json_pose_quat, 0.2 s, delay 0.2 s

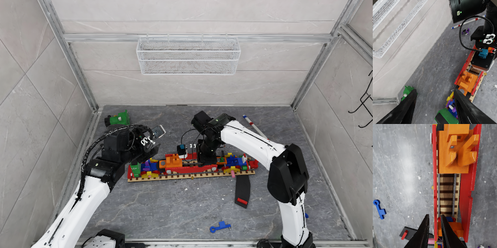R 309 0 125, -5 25 -97, 100 7 -4, 20. L 326 183 270, 76 -45 -47, -65 -57 -51, 64. Camera -120 65 888, 64 -1 -77, 0 -100 1
{"right": {"position": [0.309, 0.000, 0.125], "rotation": [0.106, -0.678, -0.723, -0.073], "gripper": 0.020}, "left": {"position": [0.326, 0.183, 0.270], "rotation": [0.020, -0.721, 0.463, -0.515], "gripper": 0.064}}

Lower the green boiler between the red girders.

{"right": {"position": [0.309, 0.000, 0.132], "rotation": [0.104, -0.677, -0.724, -0.087], "gripper": 0.021}, "left": {"position": [0.367, 0.218, 0.274], "rotation": [0.004, -0.792, 0.358, -0.495]}}
